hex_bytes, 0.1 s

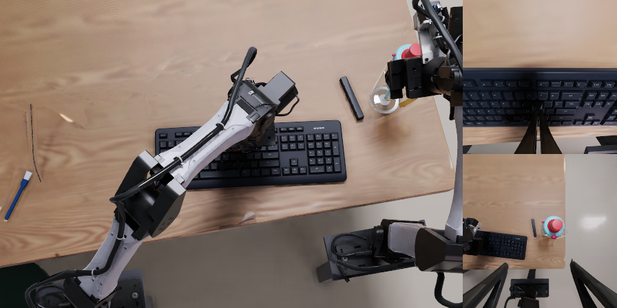R 320 874 410, -7 88 47, 99 -1 17, 92. L 32 1135 365, -1 100 5, 100 1 6, 2. Camera 1185, 0 96 29, 100 0 0

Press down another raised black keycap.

800800800800800800000807803803800800800FB2
